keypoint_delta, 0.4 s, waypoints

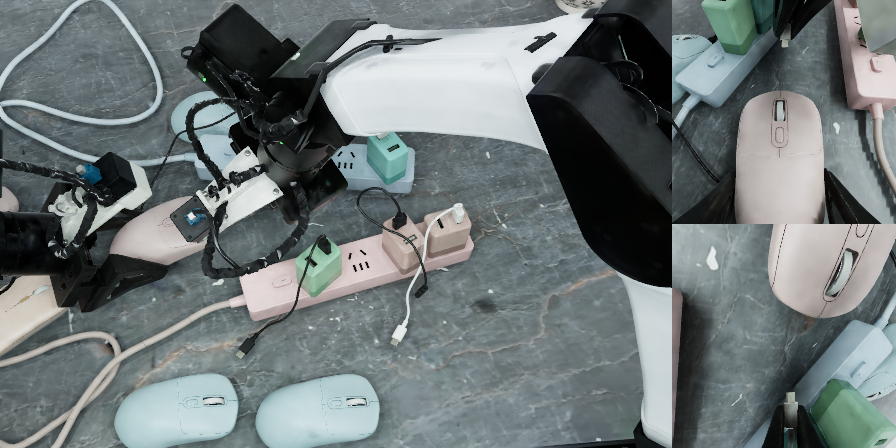R -61 670 431, -20 94 26, -56 -33 76, 8. L -192 700 380, 75 59 31, 38 0 -92, 65. Camera 724, 0 87 50, 100 0 0

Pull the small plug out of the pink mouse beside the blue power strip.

R485522493536498519543505507 L497499497466522540493522462
